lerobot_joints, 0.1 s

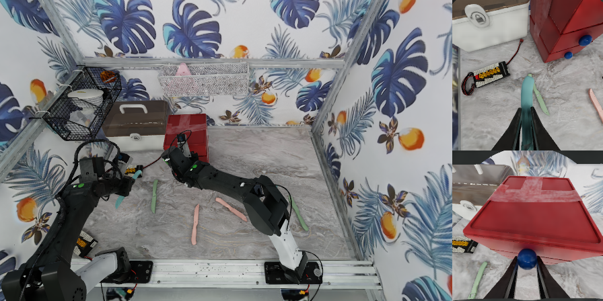R joints 56 120 99 -17 37 25, 403 107 190, 85 18 -50, 21 -98 0, 29. L joints 12 61 46 -38 18 21, 290 312 166, 62 -17 -77, -27 -96 1, 16. Camera -120 -64 872, 63 0 -78, 0 -100 0
{"right_j1.pos": 55.7, "right_j2.pos": 119.9, "right_j3.pos": 99.0, "right_j4.pos": -17.2, "right_j5.pos": 36.8, "right_j6.pos": 25.5, "right_grip.pos": 31, "left_j1.pos": 12.1, "left_j2.pos": 61.3, "left_j3.pos": 46.2, "left_j4.pos": -38.1, "left_j5.pos": 17.6, "left_j6.pos": 21.0, "left_grip.pos": 17}

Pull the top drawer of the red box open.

{"right_j1.pos": 58.3, "right_j2.pos": 115.9, "right_j3.pos": 93.0, "right_j4.pos": -16.6, "right_j5.pos": 38.2, "right_j6.pos": 27.5, "right_grip.pos": 0, "left_j1.pos": 12.1, "left_j2.pos": 61.3, "left_j3.pos": 46.2, "left_j4.pos": -38.1, "left_j5.pos": 17.6, "left_j6.pos": 21.0, "left_grip.pos": 0}
